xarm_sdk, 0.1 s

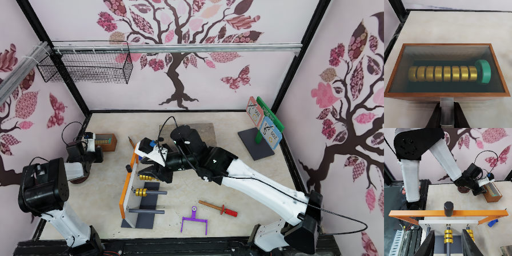R 178 89 341, 6 92 -39, 100 -7 0, 34. L 445 409 50, 82 1 -58, 2 -100 0, 15. Camera -124 -51 889, 64 -2 -77, -2 -100 0
right.set_servo_cartesian([178.4, 89.1, 341.0, -179.4, -66.7, 85.5])
right.set_gripper_position(311)
left.set_servo_cartesian([444.6, 408.5, 49.6, -179.8, -54.9, 0.8])
left.set_gripper_position(136)

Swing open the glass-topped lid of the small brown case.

right.set_servo_cartesian([178.5, 89.2, 341.1, -179.6, -66.8, 85.6])
right.set_gripper_position(309)
left.set_servo_cartesian([422.8, 408.2, 50.4, -178.9, -55.4, 0.0])
left.set_gripper_position(124)
